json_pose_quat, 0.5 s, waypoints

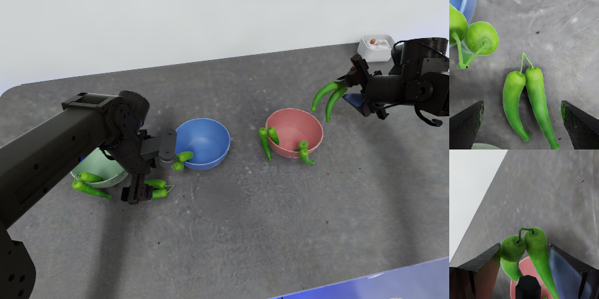R 510 -332 168, 76 27 -59, -40 -53 -75, 44. L 406 148 62, 5 -12 -99, -98 17 -7, 71. Camera 75 35 607, 57 -11 -81, -18 -98 0
{"right": {"position": [0.510, -0.332, 0.168], "rotation": [0.314, -0.811, 0.371, -0.327], "gripper": 0.044}, "left": {"position": [0.406, 0.148, 0.062], "rotation": [0.020, 0.643, -0.763, 0.061], "gripper": 0.071}}

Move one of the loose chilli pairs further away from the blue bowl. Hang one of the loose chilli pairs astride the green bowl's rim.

{"right": {"position": [0.511, -0.326, 0.165], "rotation": [0.322, -0.842, 0.182, -0.393], "gripper": 0.000}, "left": {"position": [0.406, 0.146, 0.062], "rotation": [0.025, 0.639, -0.766, 0.065], "gripper": 0.072}}
